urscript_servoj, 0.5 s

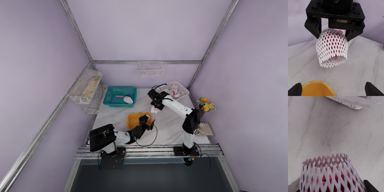R joints 39 110 103 -70 19 72, 353 -83 171, 37 -12 -92, -56 -82 -12, 70. L joints -67 87 21 61 -32 -2, 227 -1 162, 82 -57 -8, -57 -82 -1, 88. Camera -127 54 891, 64 -1 -77, -1 -100 0
servoj([0.6861, 1.9180, 1.8059, -1.2286, 0.3371, 1.2648]) # right
rq_move(67) # right
servoj([-1.1697, 1.5256, 0.3596, 1.0716, -0.5600, -0.0403]) # left
rq_move(21) # left

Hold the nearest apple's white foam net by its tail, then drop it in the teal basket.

servoj([0.7429, 1.9122, 1.8098, -1.2984, 0.4349, 1.4196]) # right
rq_move(97) # right
rq_move(20) # left
